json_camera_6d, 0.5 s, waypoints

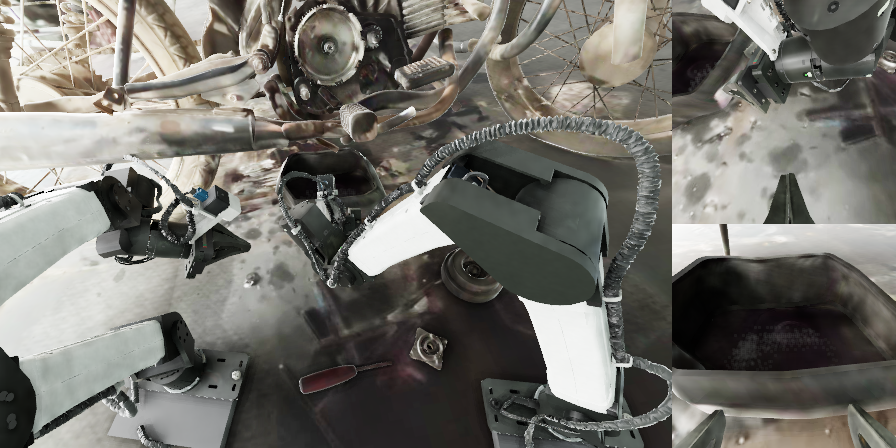R -14 -22 648, -1 -45 89, 100 -7 -3, 84. L -164 40 516, 80 14 59, 32 73 -60, 0. Camera 550, -5 -61 -79
{"right": {"position": [-0.014, -0.022, 0.648], "rotation": [-0.074, -0.888, -0.453, 0.997, -0.069, -0.026], "gripper": 0.084}, "left": {"position": [-0.164, 0.040, 0.516], "rotation": [0.513, -0.665, -0.543, 0.315, 0.734, -0.602], "gripper": 0.000}}

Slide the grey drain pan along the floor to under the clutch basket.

{"right": {"position": [0.006, -0.003, 0.632], "rotation": [-0.061, -0.888, -0.455, 0.998, -0.045, -0.046], "gripper": 0.085}, "left": {"position": [-0.163, 0.040, 0.516], "rotation": [0.511, -0.666, -0.544, 0.315, 0.734, -0.602], "gripper": 0.000}}
